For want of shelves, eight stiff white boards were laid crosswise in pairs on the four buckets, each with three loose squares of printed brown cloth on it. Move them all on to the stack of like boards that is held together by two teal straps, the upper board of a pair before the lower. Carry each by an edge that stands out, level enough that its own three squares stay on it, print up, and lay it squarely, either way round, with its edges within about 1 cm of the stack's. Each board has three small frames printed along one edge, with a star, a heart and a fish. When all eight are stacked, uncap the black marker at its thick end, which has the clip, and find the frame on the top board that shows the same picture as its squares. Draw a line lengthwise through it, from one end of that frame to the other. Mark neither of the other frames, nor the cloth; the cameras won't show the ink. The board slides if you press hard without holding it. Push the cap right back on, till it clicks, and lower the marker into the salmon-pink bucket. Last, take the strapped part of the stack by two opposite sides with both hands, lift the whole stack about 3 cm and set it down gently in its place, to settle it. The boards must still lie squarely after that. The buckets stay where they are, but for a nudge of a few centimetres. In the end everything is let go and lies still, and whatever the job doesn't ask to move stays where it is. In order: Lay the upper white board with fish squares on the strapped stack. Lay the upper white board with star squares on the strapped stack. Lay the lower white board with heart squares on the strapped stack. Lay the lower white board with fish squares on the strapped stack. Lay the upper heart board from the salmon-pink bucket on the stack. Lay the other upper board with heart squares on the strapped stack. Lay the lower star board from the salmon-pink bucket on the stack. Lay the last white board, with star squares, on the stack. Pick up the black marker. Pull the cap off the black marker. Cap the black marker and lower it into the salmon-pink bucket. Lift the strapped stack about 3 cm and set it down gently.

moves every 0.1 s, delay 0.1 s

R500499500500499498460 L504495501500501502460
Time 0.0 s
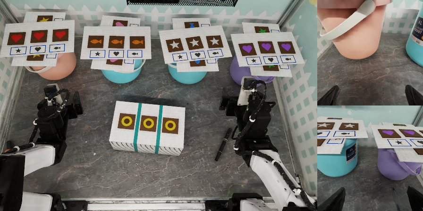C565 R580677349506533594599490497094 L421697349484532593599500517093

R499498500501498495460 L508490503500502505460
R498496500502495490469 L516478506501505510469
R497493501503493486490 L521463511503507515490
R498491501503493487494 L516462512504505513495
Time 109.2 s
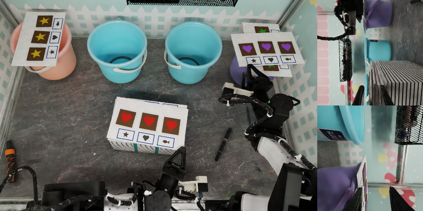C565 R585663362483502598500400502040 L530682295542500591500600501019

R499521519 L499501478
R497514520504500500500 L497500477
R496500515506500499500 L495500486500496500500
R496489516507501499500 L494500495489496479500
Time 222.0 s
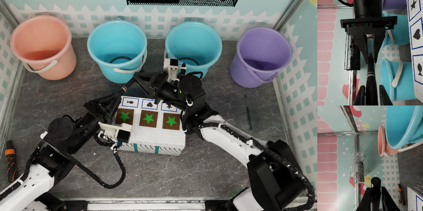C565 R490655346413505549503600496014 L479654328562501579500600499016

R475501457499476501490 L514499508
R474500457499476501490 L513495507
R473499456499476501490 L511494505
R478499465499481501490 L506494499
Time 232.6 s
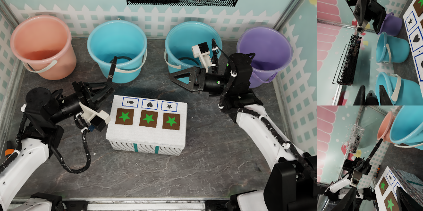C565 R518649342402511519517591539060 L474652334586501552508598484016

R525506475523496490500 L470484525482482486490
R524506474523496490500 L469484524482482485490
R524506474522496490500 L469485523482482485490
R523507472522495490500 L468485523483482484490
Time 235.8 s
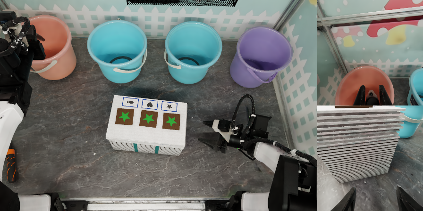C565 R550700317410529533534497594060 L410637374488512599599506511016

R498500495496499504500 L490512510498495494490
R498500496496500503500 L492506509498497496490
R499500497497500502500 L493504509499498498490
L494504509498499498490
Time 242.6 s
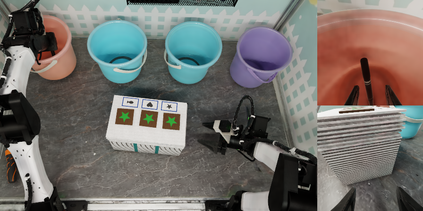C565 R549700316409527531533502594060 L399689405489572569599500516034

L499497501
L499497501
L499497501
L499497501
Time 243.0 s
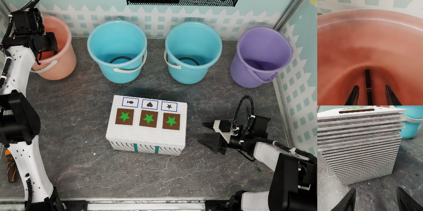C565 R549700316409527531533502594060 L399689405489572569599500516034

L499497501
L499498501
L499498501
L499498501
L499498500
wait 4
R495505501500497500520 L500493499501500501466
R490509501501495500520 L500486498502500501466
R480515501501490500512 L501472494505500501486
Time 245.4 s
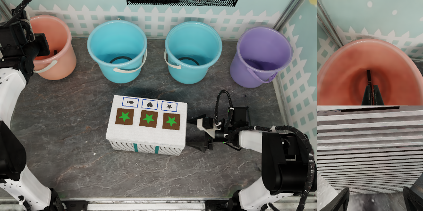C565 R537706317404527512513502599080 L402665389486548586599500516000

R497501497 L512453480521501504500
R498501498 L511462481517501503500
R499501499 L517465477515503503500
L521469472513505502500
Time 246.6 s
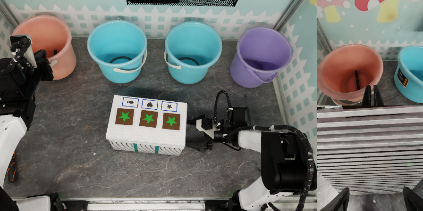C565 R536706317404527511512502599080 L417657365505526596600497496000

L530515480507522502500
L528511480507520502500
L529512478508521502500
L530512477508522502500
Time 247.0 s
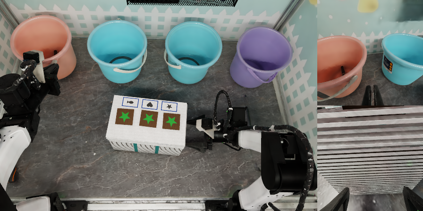C565 R536706317404527511511502599080 L424666359523525594597495478000

L528512477508521502500
L528513476507521501500
L529514474508522501500
L527515475507521501500
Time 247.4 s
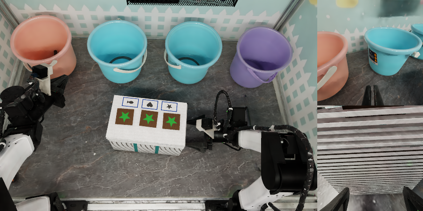C565 R536706317404527511511502599080 L430672353538522590592495462000

L527519474507522501500
L528522473506522501500
L526524473505521501500
L526525471505522501500
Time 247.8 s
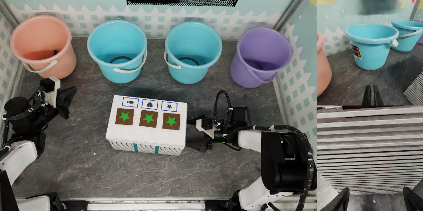C565 R536706317404527511511502599080 L438679345557518580582495443000

L525523470506522501500
L524523470505521500500
L525524467505522500500
L524524466506522500500
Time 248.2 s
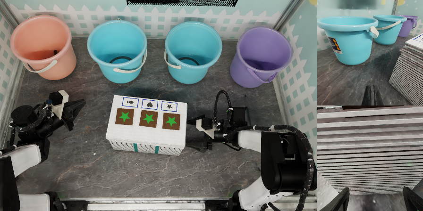C565 R536706317404527511511502599080 L444687338570516570571495430000

L522523467506521500500
L524525469505521500500
L526526471505521500500
L526526473505519499500
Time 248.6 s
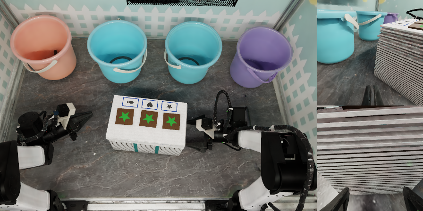C565 R536706317404527511511502599080 L451696329583514555556495417000

L529523477504518499500
L528516482505515500500
L526510487505513500500
L519507491505510500500
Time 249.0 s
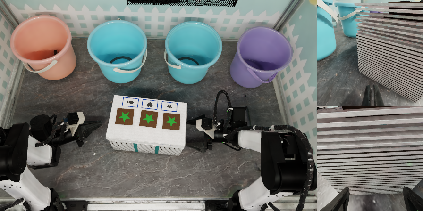C565 R536706317404527511511502599080 L458703323590512542542495410000

L516505493503509500500
L515503495503508500500
L515502495502507500500
L514503494501507500500
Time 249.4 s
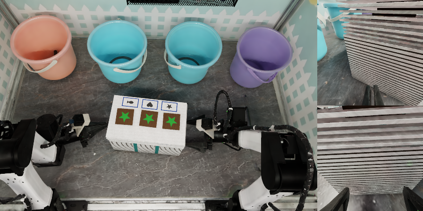C565 R536706317404527511511502599080 L463704323593511536536498407000

L512504494500506500500
L512504495499506500500
L513505494499506500500
L511505494498505500500
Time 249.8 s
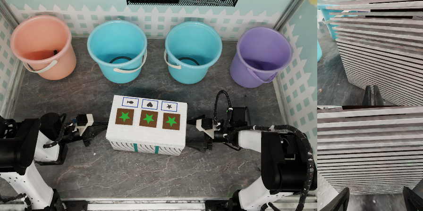C565 R536706317404527511511502599080 L466704322594510532532500405000

L507506494498504500500
L504505495498503500500
L504505496498502500500
L504506495498502500500
L504506495498502500500
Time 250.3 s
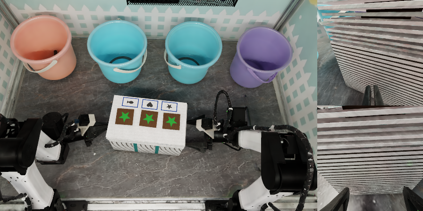C565 R536706317404527511511502599080 L467704322595510530531500405000

L503505496
L502502497
L501501498
L501501498
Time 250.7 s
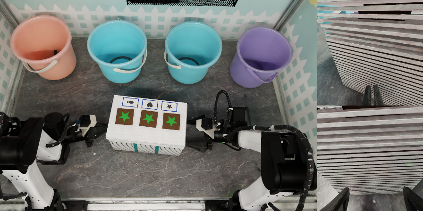C565 R536706317404527511511502599080 L468705321595511529529499404000

L501501498
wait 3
R495498499501498501500 L505501496499503500500
R490497498501496502500 L510500493499506499500
R488495497501494503500 L514499488499509499500
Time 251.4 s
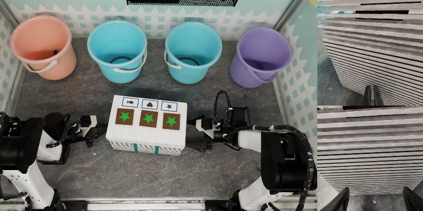C565 R535706316404527509510502599080 L469705320596511527528499404000

R489493498501495504500 L513498487499509498500
R492492498501496504500 L511497487499509498500
R491491496502496505500 L513496484499511497500
R489490496502495505500 L514496482499512497500
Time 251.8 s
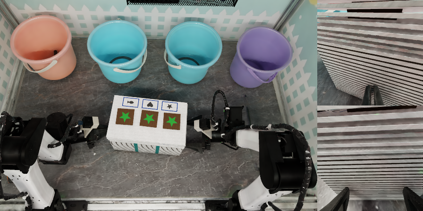C565 R534706316404526507508502600080 L470705319596511525525498403000

R488489495502494506500 L515495479498514497500
R487488494503493506500 L517495476498515496500
R486486493503493507500 L518494474498516496500
R485486492503492508500 L519494472498517496500
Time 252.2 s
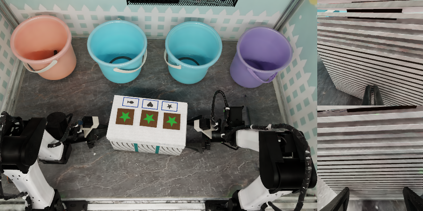C565 R534706316404526507508502600081 L470705319596511524524498403000

R485486493503492508500 L519494472498517496500
R485486493503492507500 L519494472498517496500
R485486493503492507500 L519494472498517496500
R485486493503493507500 L519494472498517496500
R485486493503492507500 L519494472498517496500
R485486493503492507500 L519494472498517496500
R485486493503492507500 L519494472498517496500
R485486493503492507500 L519494472498517496500
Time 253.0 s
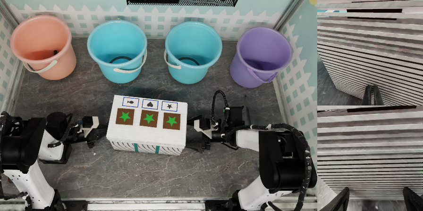C565 R534706316404525507508502600081 L470705319596511524524499403000

R485480493505492509500 L519490473501517496500
R484474493506491511500 L519485473503518495500
R484466493508491512500 L519479473506519495500
R483459493510490514500 L520472473508520495500
R483454493510490513500 L520467473508520495500
R484450493510489513500 L520464472508520495500
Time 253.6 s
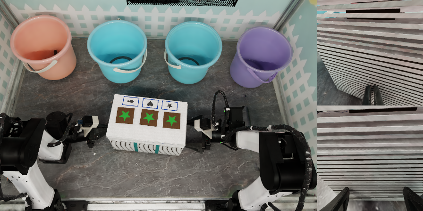C565 R534705316403524508509502600081 L470704320596511525525499403000

R484451492510489512500 L520463471508520495500
R484452492509489511500 L520464470507520495500
R484455492509489511500 L521467470507520495500
R485457492508489511500 L521471470506520495500
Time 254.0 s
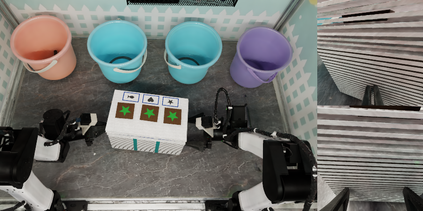C565 R533700316403523508509501600081 L470699320596510525525500403000

R485461492508489511500 L521476471506520495500
R485464492509489511500 L521479471505520495500
R485465493510489511500 L521479471506520495500
R485466493511489511500 L521479471506520495500
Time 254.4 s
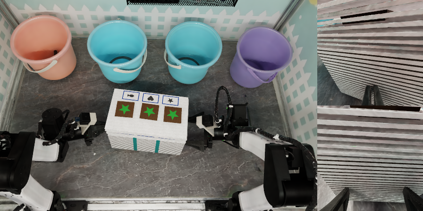C565 R533698316403523508509504600081 L470697320596510525525500403000

R485466493511489511500 L521478472507520495500
R485466494512489511500 L521478472508520495500
R485466494512489511500 L521477472508520495500
R485466494512489511500 L521477472508520495500
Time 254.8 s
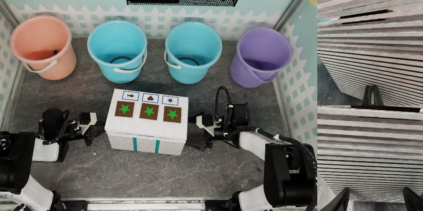C565 R533697316403523507509505599081 L470697320596511525525499403000

R485466494512489511500 L521477472509520495500
R485466494513489511500 L521477473509520494500
R485473494511489511500 L521483473507520494500
R485479494509490511500 L521490472505520494500
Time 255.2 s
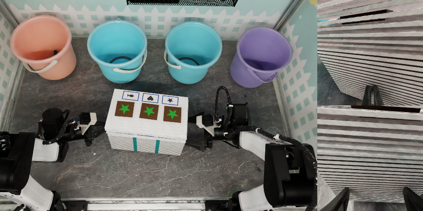C565 R533697316403523507509505599081 L470697320596511525525499403000

R485489490508490511500 L521497469505520495500
R485496486508490511500 L520499467506520495500
R485498483507490510500 L520495466508521495500
R485495486508489510500 L520494468510520494500
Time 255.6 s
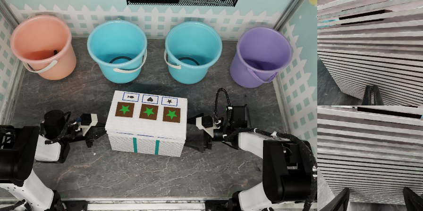C565 R533700315403522508509505600081 L470701319596511525525496403000

R485494488507489509500 L520495470508520495500
R485496487505489509500 L520497469507520495500
R485496486503490508500 L520497470504519495500
R485497486502491507500 L520498471503519495500
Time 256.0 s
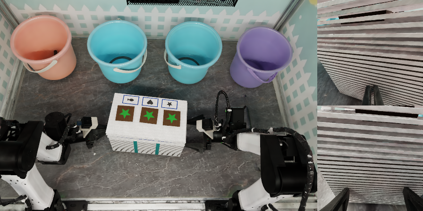C565 R533702316402519507507499600081 L470703319597510524524501403000

R485498485500491505500 L520498471501518496500
R485498485499492504500 L520497471498517496500
R486499486498493502500 L519497472497516496500
R486499486497493503500 L519496472497516496500
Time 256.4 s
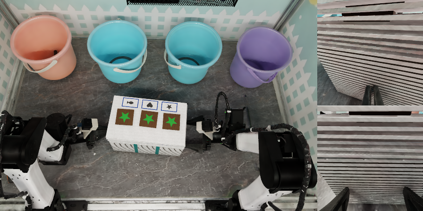C565 R534704315402519507507497600081 L470705318597509523523503403000

R486498486497493503500 L519496472498516496500
R486498486497493503500 L519496472498516497500
R486498485497493503500 L519496472498516497500
R486498486497493503500 L519496472497516497500
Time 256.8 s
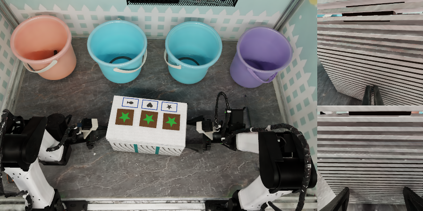C565 R534704315402519507507497600081 L470705318597509523523503403000

R486498486497493503500 L519496472497516497500
R486498486497493503500 L519496472497516497500
R486498486497493503500 L519496472497516497500
R486501485497493502500 L519498472497516497500
R486504485497493502500 L519501472497516497500
R486504485497493502500 L519501472496516497500
R486504485497493502500 L519501472497516497500
R486504485497493501500 L519501472496516497500
R486504485497493501500 L519501472496516497500
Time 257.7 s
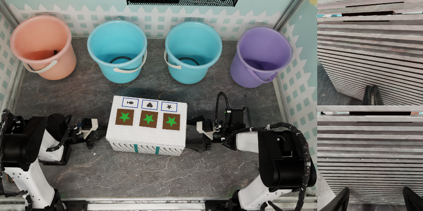C565 R534704315402518507507497600081 L470705318597509523523503403000

R486504485497493501500 L519501472496516497500
R486504485497493501500 L519501472496516497500
R486504485497493501500 L519501472496516497500
R486504485497493501500 L519501472496516497500
R489501493496496498500 L515499482495511498500
R493499500496498495500 L511498491493507499500
R496502501496499494500 L507499497494503500500
R499505502497501493500 L504500502495500501500
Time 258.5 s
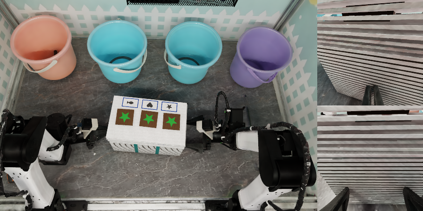C565 R534704316402519507507500600081 L470705318597509523523501403000

R502506502498502493500 L499500505497497501500
R506507503499504492500 L495501509498494502500
R509507503500505493500 L492500509499493501500
R512505502501506494500 L489499509500493501500
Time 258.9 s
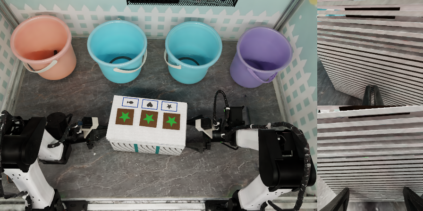C565 R534705316403522506507504600081 L470706319597510523523498403000

R519501502502509496500 L482497508500491501500
R525500500502512496500 L475496509501488501500
R531493498501515496500 L468488508501486501500
R534487497501516496500 L466479509502485501500
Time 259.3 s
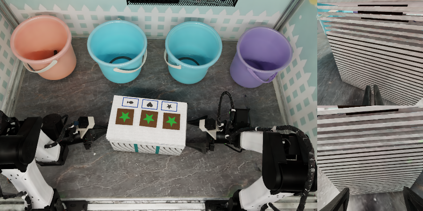C565 R539705316404524514515503599081 L465706320595511530531496405000

R534477498501516497500 L466468509503486501500
R532473495499515497500 L468465507502487501500
R523479492497512498500 L475472504499490500500
R516485492496509498500 L482481501496492500500
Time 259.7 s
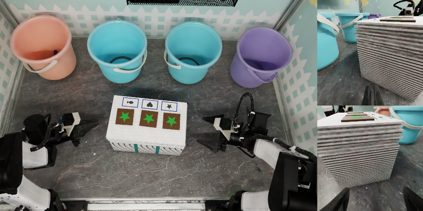C565 R549696318408524531532499595081 L455696323589510544544502410000

R509494494496505498500 L491493499495496499500
R505500496496503498500 L495498499496497499500
R504502499498502498500 L496499501498498500500
R504501500500502497500 L496498501
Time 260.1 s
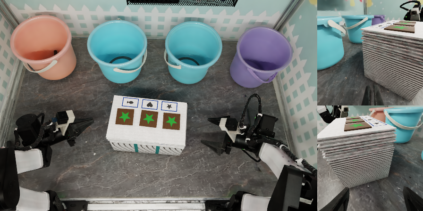C565 R552693316409524534536503593081 L452693322588511547547499412000

R504501501501502497500 L496498501
R504501502501502497500 L496496502
R503500502501502497500 L496495502
R503500502 L498496502
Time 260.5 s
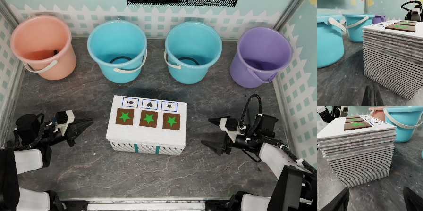C565 R552694316409525534536503593081 L452694322588511547548497412000

L498498502
hold
hold
hold
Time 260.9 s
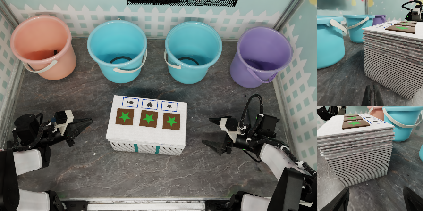C565 R553694316411527536537501593081 L451693322587511548548498412000

hold
hold
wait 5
L500500500500500500540
L500500500500500500540
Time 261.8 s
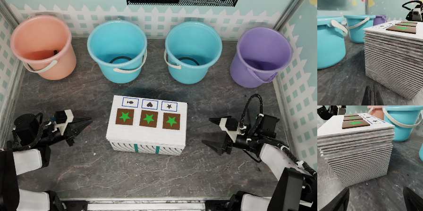C565 R553694316411527536537501593081 L451693323587511548549499413000

L500500500500500500540
L501500500500500500540
L500500500500500500534
L500500500500500500515
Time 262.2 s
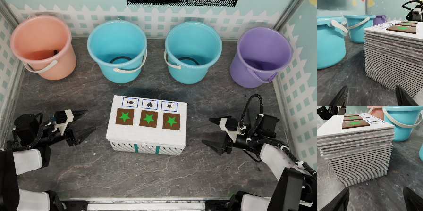C565 R553694316411527536537501593081 L451693323587511548549499413071

hold
hold
hold
hold
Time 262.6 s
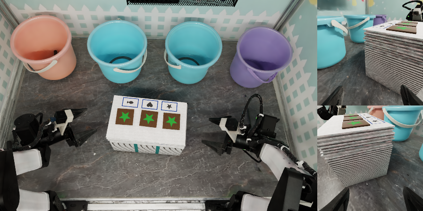C565 R553694316411527536537501593081 L451693323587511548549499413079

hold
hold
hold
hold
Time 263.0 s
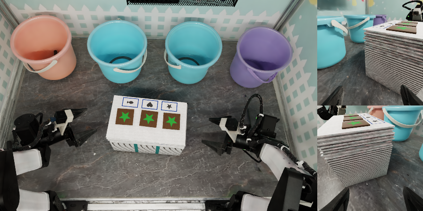C565 R553694316411527536537501593081 L451693323587511548549499413079

hold
hold
hold
hold
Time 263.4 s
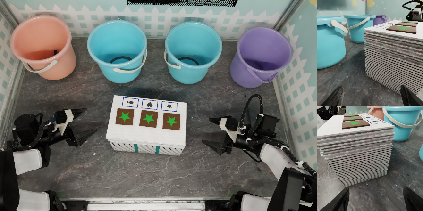C565 R553694316411527536537501593081 L451693323587511548549499413079

done
